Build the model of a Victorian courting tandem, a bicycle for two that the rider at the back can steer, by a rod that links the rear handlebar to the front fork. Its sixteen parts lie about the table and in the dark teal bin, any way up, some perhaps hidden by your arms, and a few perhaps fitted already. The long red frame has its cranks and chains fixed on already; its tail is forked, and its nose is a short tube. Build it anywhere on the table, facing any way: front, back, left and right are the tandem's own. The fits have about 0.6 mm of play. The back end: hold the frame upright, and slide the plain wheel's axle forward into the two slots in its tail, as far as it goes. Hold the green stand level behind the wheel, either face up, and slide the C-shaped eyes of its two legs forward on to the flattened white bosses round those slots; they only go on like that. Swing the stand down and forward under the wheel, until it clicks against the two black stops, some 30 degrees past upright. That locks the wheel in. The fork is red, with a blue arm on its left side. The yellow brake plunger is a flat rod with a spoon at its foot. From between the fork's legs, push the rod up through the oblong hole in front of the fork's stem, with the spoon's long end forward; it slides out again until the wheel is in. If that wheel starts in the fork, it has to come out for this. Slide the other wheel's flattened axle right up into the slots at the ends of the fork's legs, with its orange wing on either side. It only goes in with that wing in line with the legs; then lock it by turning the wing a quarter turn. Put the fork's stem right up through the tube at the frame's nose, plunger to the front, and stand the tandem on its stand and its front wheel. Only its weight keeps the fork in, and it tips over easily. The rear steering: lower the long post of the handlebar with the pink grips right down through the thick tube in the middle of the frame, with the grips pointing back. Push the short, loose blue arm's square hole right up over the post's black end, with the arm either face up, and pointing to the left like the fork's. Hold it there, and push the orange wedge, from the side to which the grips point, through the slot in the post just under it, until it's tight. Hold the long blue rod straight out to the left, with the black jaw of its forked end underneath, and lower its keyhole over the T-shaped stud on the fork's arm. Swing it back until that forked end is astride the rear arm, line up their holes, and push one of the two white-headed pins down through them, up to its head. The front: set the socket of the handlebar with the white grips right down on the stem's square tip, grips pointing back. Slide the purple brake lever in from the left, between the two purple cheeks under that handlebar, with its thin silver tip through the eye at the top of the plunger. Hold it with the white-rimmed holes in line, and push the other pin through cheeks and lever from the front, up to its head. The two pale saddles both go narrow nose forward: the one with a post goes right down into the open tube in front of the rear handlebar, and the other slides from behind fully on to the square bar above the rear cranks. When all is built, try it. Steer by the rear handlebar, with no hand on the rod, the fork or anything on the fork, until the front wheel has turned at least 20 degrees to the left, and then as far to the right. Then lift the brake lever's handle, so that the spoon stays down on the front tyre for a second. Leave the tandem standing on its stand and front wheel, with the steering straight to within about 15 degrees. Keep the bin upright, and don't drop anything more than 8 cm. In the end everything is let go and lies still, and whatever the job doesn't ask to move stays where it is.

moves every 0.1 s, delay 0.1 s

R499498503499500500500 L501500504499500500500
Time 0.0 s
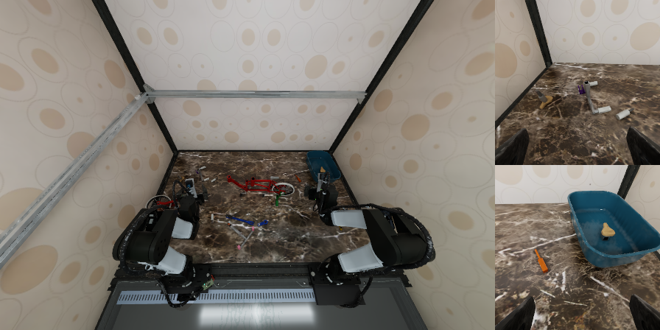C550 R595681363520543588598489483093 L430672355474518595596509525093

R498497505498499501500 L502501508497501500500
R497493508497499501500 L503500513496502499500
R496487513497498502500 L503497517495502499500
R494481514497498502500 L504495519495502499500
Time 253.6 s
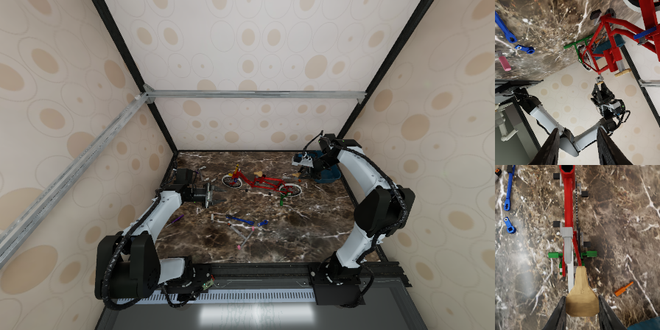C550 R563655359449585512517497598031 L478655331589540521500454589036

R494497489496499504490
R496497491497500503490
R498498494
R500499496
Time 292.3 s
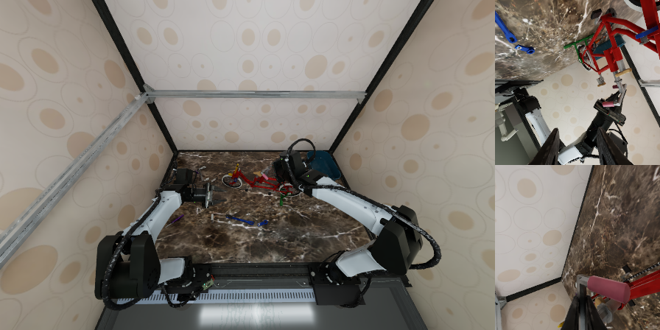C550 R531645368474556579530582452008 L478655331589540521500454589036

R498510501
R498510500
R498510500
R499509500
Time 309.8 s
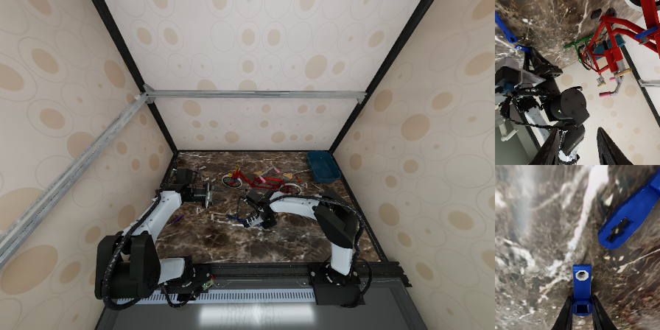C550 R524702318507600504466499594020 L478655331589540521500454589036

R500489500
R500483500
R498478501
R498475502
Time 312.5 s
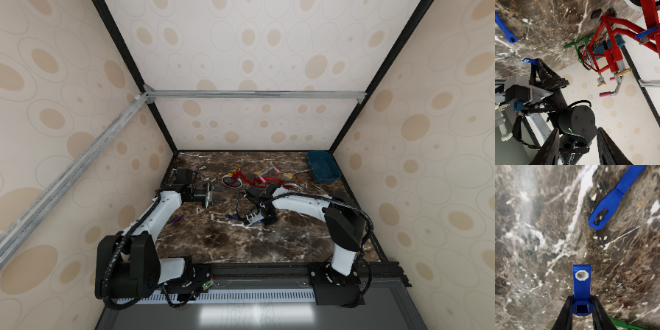C550 R524693319506600504466498594020 L478655332589541520501454589036

R489497504509503509490 L507498510506508510500
R485493507512504512490 L508500509507510513492
R481490509513505514490 L508501509508512515492
R477488510515506517490 L508502508509514516495
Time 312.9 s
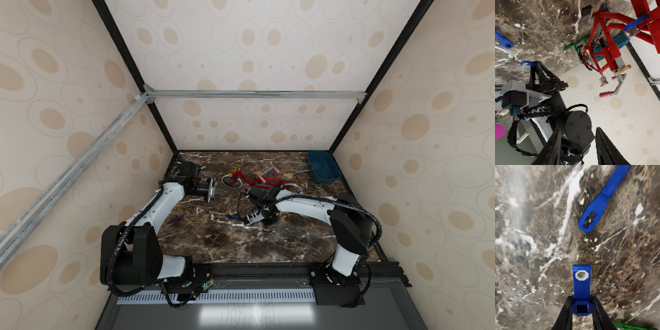C550 R523692320500599511468489594020 L480653335587546516511449585031

R475487511516507519490 L509503507509516518500
R473484512517508521490 L508505505509517518500
R470481515518509522490 L508506502509518518500
R468479518518510524490 L505507499508517516500
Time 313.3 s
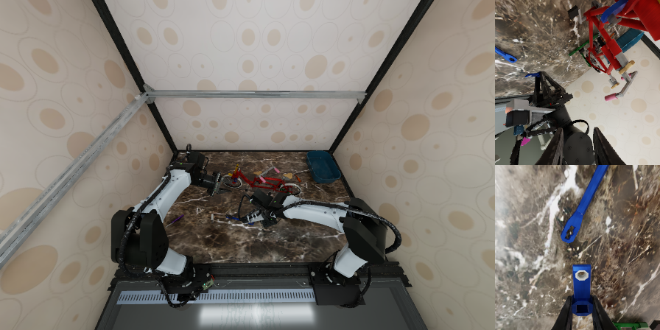C550 R518689321484595527476470592020 L485651340581558507534443575029

R468478519518511524490 L504507498507517515500
R468476520517512525490 L503506497506515514500
R468474521517512526490 L502506496505514513500
R468471523517513527490 L501506495504513511500
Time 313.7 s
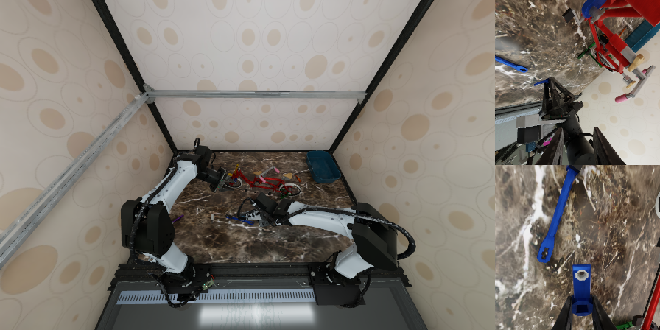C550 R512686325471586541490454588020 L487652340575566500551443564029

R469469524517514527490 L500506496503511510500
R469467524516515528490 L499506496502508508500
R469465524516515529490 L498505496501505506500
R472465523515516530490 L498504497500504505500
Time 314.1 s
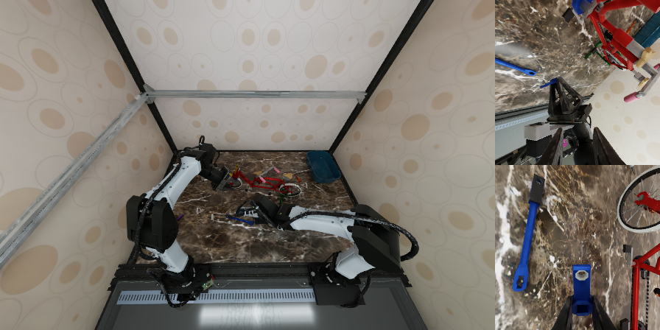C550 R506682330462574555509443582020 L488652340571570496559444558029

R473465523515516530490 L498503498500503504500
R476466521513516530490 L499503499500502503500
R478468519512515528490 L499504498
R483477514509511523490 L499503499
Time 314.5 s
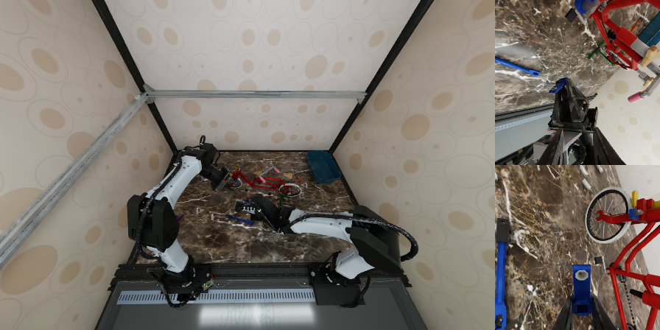C550 R502676335456560567528438573020 L487652340569572495561445557029

R486480512508510521490 L500502499
R488482510507509519490
R488482508506508518490
R488482507506508518490
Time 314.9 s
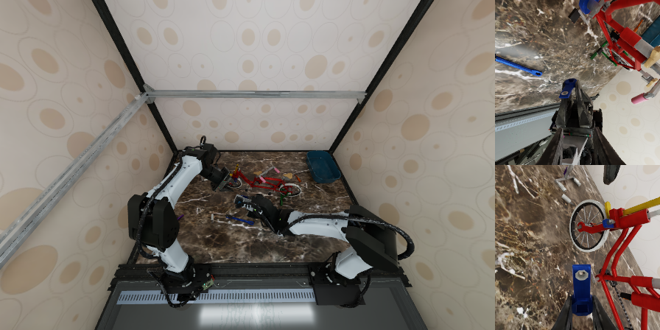C550 R500671338454549575543439566020 L487653339568573494562446557029

R489483507506508518490
R490485506505507517490
R492486505505506516490
R492485505505506517490
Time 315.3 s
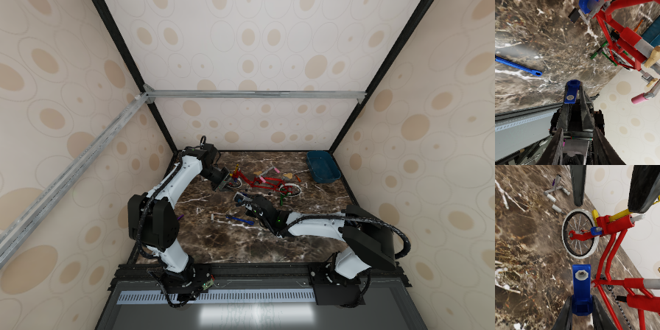C550 R499669339454543578551441562020 L487653339568573494562446557029

R492486503504505515490
R492489502503504512490
R492490502502503510490
R493492501502502509490
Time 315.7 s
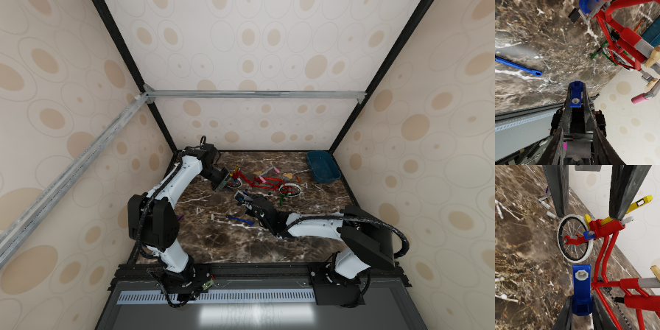C550 R499668340454539580556443560020 L487653339568573494562446557029

R493492501502502509490
R493492501502502509490
R494493501502502508490
R495494501502501506490
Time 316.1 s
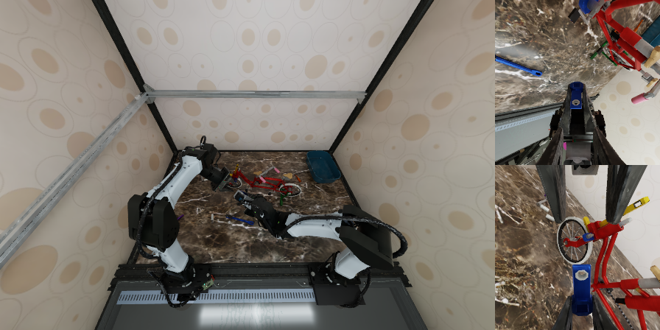C550 R498667340454536581559445559020 L487653339568573494562446557029

R497494501502501504490
R499496501
hold
hold
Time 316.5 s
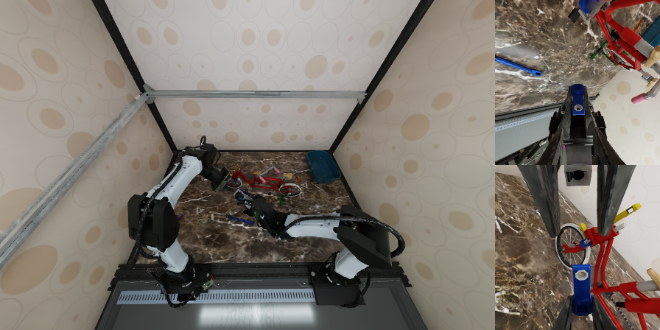C550 R497665340453533582562446557020 L487653339568573494562446557029

hold
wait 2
L504504500
L507507500
L510510500
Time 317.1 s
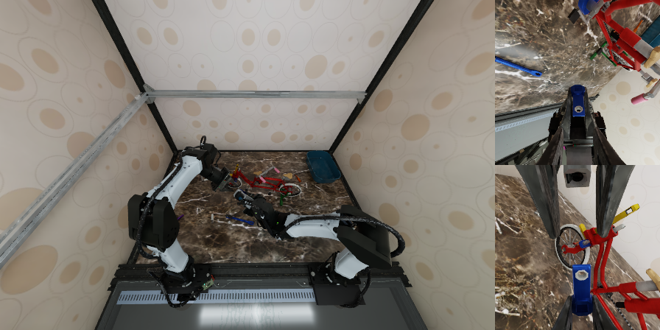C550 R497665340453533582562446557020 L488654339569573494562446557029

L511510500
L508508502
L506507502
L505506502
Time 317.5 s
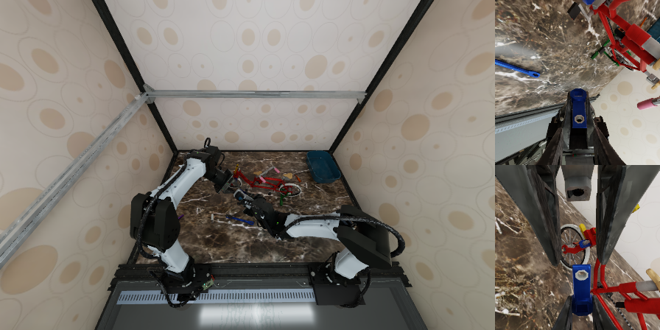C550 R497665340453533582562446557020 L491656339569572494562446557029

L505507501
L505507501
L505506501
L505507501
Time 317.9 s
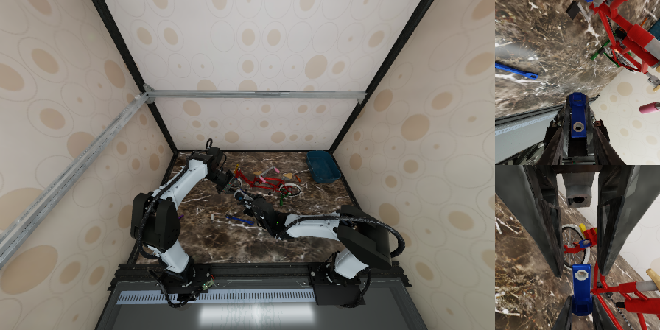C550 R497665340453533582562446557020 L492658339569572494562446557029

L503506501
L501504501
L500502502
L499502502
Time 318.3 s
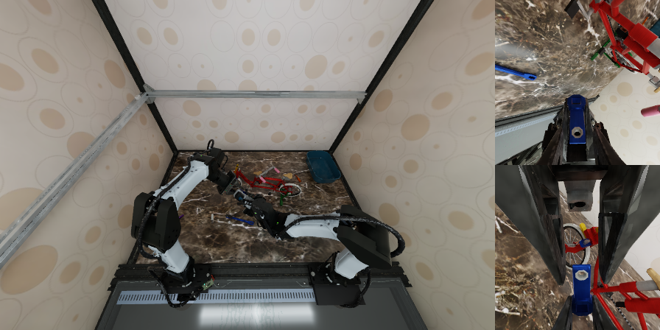C550 R497666340453533582562446557020 L494659339569572494562446557029

L499502501
L499502501
L499502501
L499502501
L499502501
L499502500
hold
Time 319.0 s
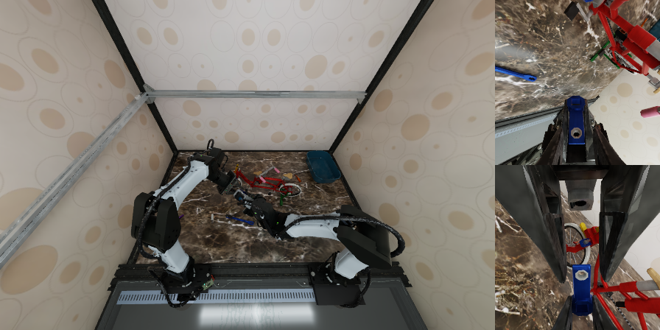C550 R497666340453533582562446557020 L493659339569572495562446557029

hold
L500501500500501501471
L500500500500501500471
L500500500500501500487
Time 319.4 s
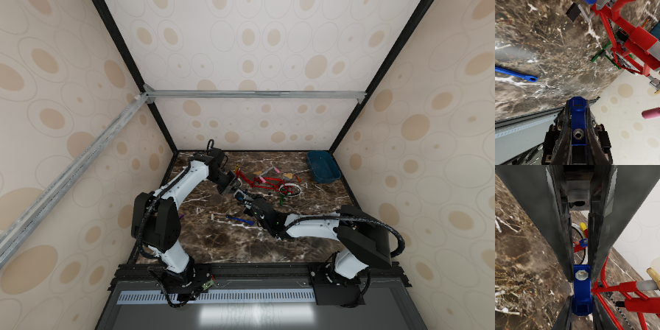C550 R497666340454533582562446557020 L493659339568573495562446557013

L500500500500500500487
L500500500500500500487
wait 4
R499499500500499500524
R499499500500499500524
R499499500500499500520
hold
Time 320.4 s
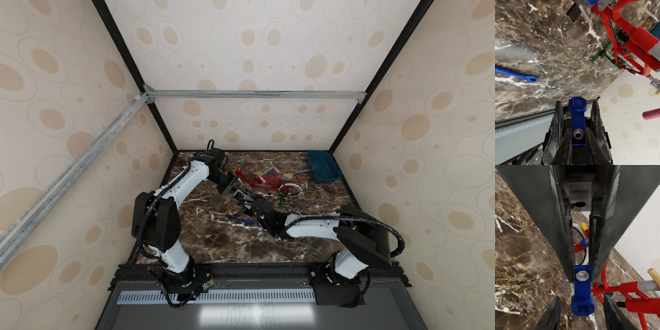C550 R497666340453534582561446558043 L493659339568573494562446557013

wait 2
R502498497
R504497494
R506495491
R507492489
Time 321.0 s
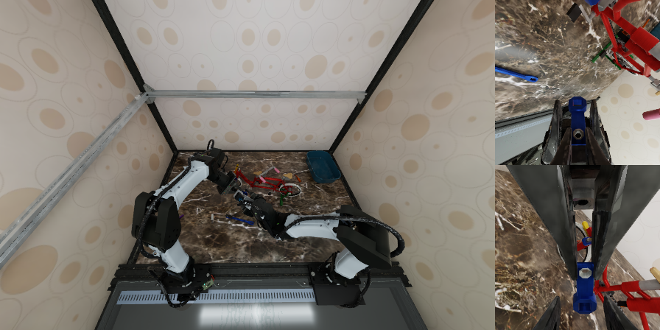C550 R497667339453535581560446558043 L493659339568573494562446557013

R507486488
R507483490501502503500
R508485492501503503500
R508487493501503503500
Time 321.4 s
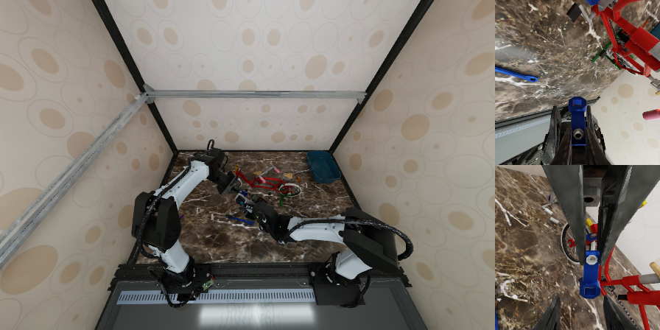C550 R498666336452535580559445560043 L493659339568573494562446557013

R509489493501503502500
R509489492501503503500
R507488494501503503500
R506489497501503503500
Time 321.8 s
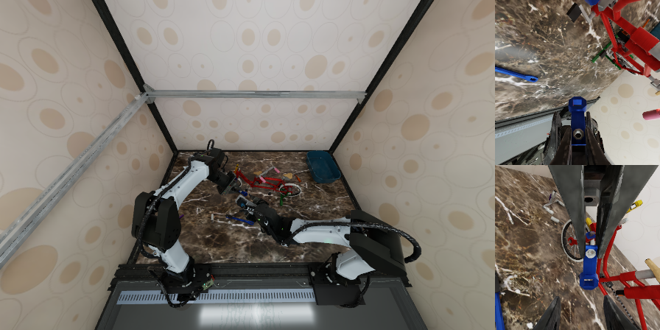C550 R500666333452535580558444559043 L493659339568573494562446557013

R505490500500503503500
R505491500500503503500
R504490500501503504500
R504489501501503504500
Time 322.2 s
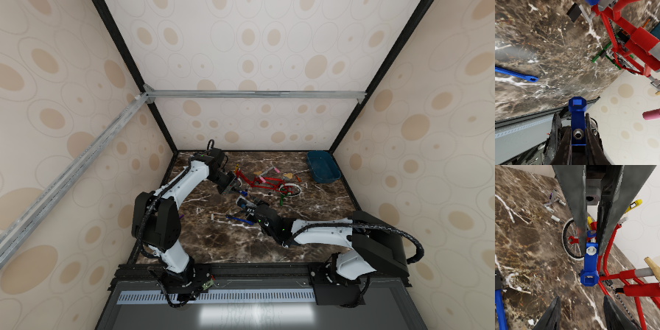C550 R500665333452536580558444559043 L493659339568573494562446557013

R503490501501503504500
R501493500500502503500
R500498500
R500500500
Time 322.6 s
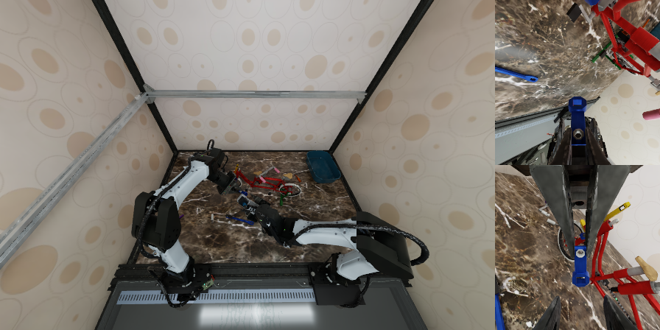C550 R501663333453534582562446557043 L493659339568573494562446557013

R500500500
hold
R498491499
R496482497
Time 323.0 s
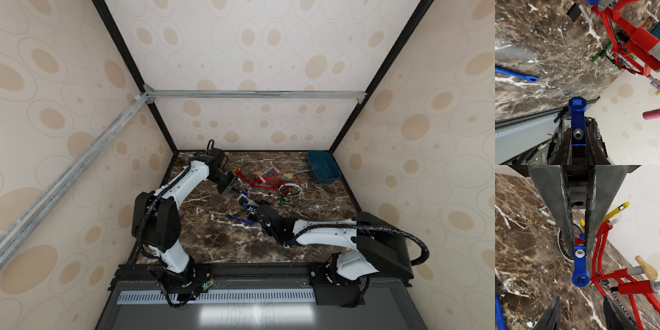C550 R501663333453534582562446557043 L493659339568573494562446557013

R494466495
R492452495
R497440493501500501486
R504438491500500499486
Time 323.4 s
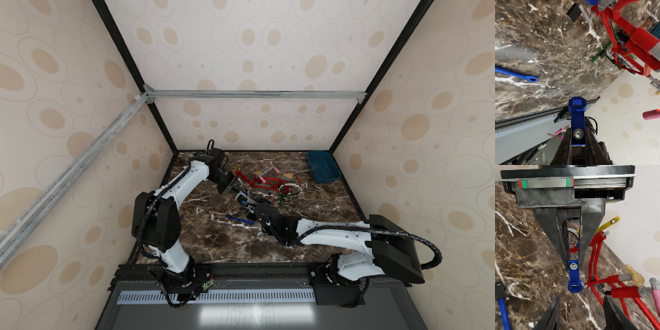C550 R499650331452532582563447557037 L493659339568573494562446557013

R519445500497502497492
R531453510495504496500
R538475520492504495500
R539493527491504495500
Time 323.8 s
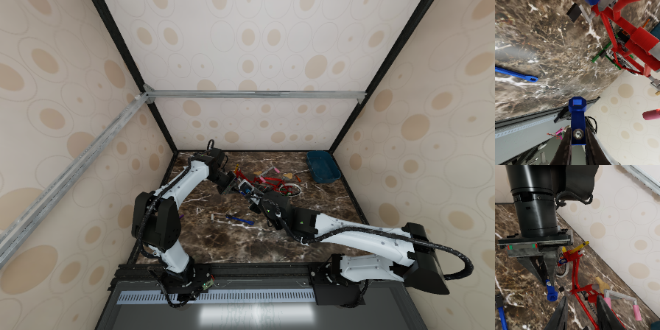C550 R504632332454531583565449556029 L493659339568573494562446557013

R535505527490502495500
R519507516492499496500
R517503515493499499500
R519500517494499502500
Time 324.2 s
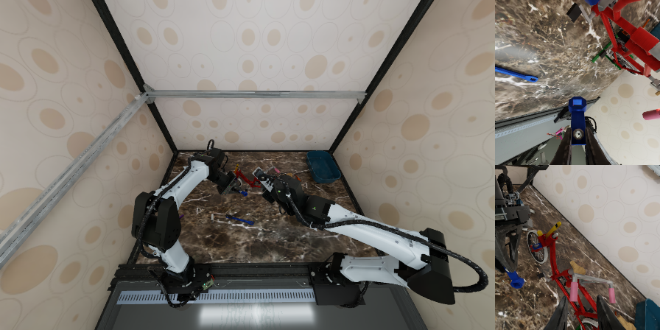C550 R517633340462540583567450555029 L493659339568573494562446557013

R526499523493500503500
R519497518495500503500
R517500515495499503500
R518501515495498504500
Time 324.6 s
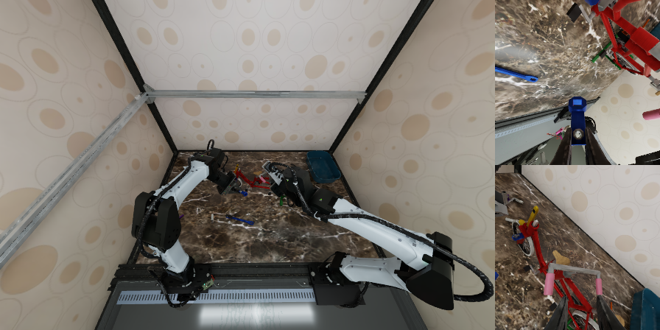C550 R527636347466545582570454555029 L493659339568573494562446557013

R527502521495500505500
R521501516496500504500
R518505512496498504500
R520509512495498504500
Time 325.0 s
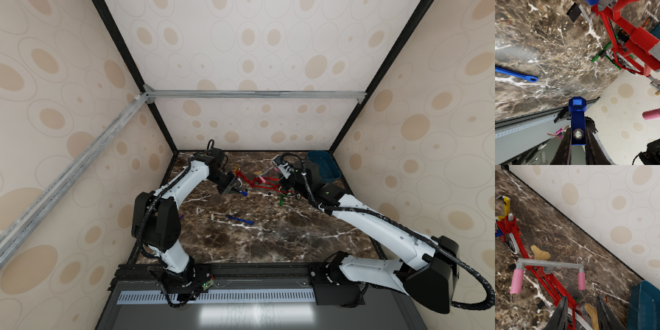C550 R536636354468547582575459553029 L493659339568573494562446557013

R530513516494500504500
R522511512495499503500
R520512508495498503500
R521514508495498504500
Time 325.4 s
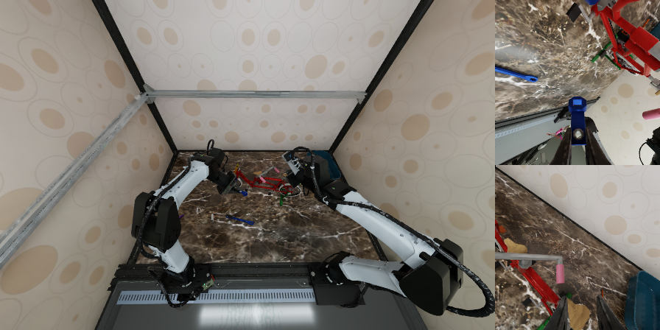C550 R546638359470549582579465550029 L493659339568573494562446557013

R530517511495499505500
R522513509496499504500
R520510508497497505500
R520510508498497506500
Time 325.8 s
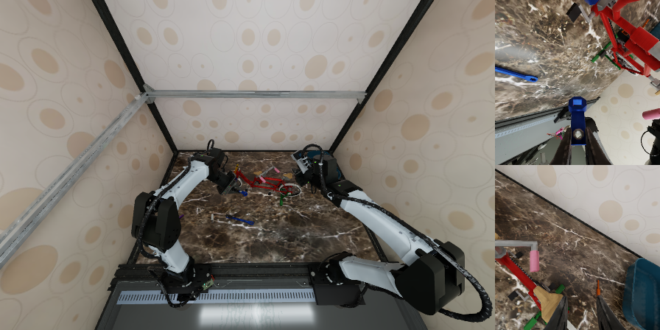C550 R556643362472553580583471548029 L493659339568573494562446557013

R530514511498499507500
R521511509499498505500
R518511508500497505500
R519513510500497506500
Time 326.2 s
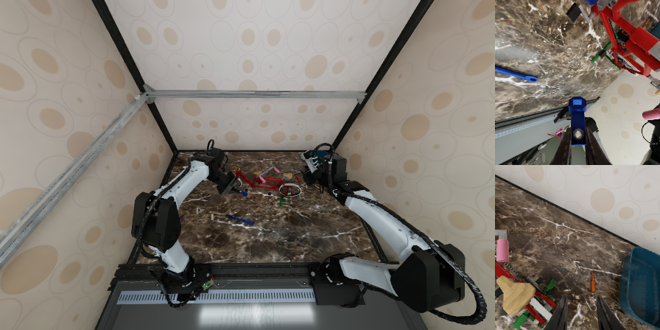C550 R567646364473554580587477544029 L493659339568573494562446557013

R528519511499498507500
R521516510499498505500
R517519509499497505500
R518521509500497506500
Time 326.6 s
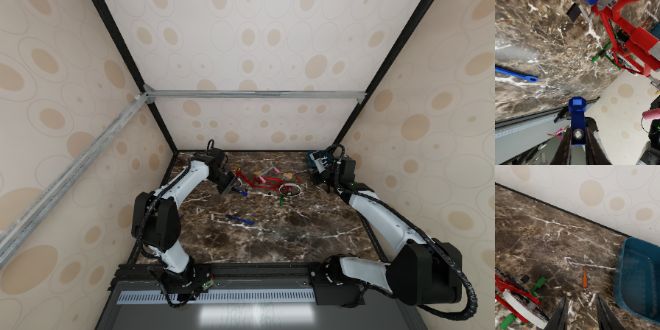C550 R577650366475554580590483540029 L493659339568573494562446557013

R525527510500498507500
R519522509500498505500
R512524510501496504500
R509527512502495504500
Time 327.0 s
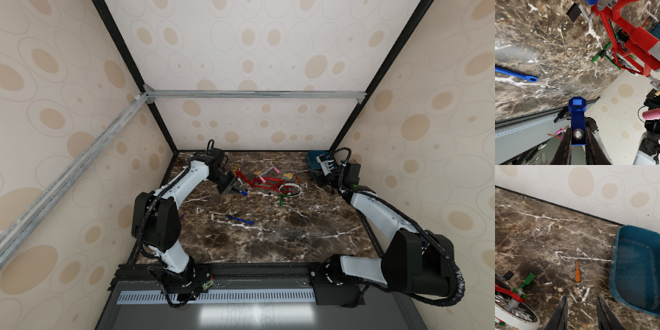C550 R586657368475554580593489536029 L493659339568573494562446557014

R513537513502496505500
R511545512501497504500
R503544512503496503500
R497540513505495502500
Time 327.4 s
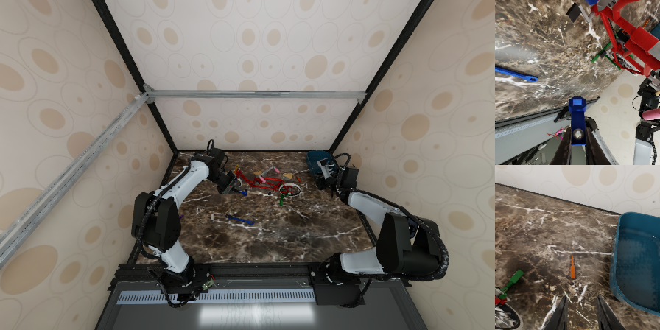C550 R590671370474555579593494535029 L493659339568573494562446557014

R494539511505495501500
R493536509506496501500
R492530507506496501500
R492525506505496501500
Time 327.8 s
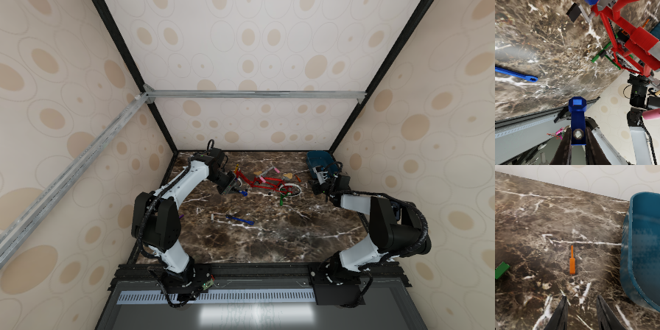C550 R590685371473555579593494535029 L493659339568573494562446557014

R491520506505496501500
R491518504504497501500
R492518502503497501500
R493515504502497501500
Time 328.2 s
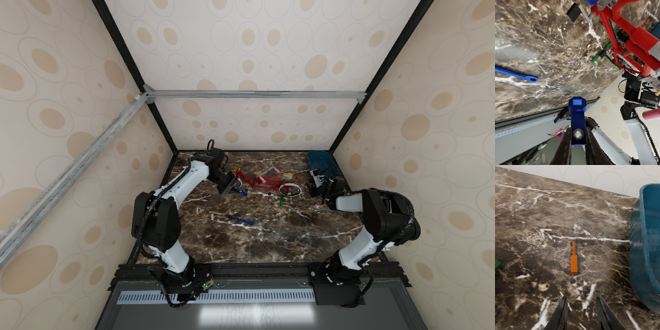C550 R588690372472553580593493536029 L493659339568573494562446557014

R494512507
R494511508
R494510509
R495508511
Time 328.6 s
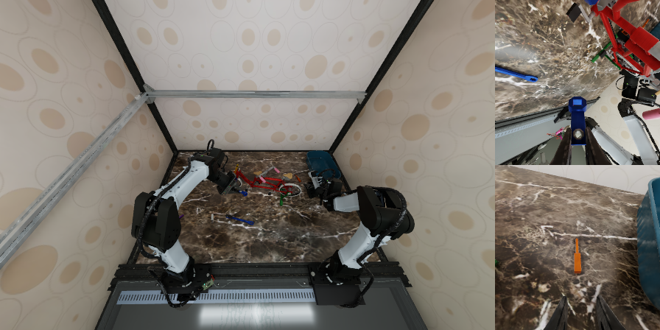C550 R587693373472553580593493537029 L493659339568573494562446557014

R495506512
R496504511
R497503508
R498503506
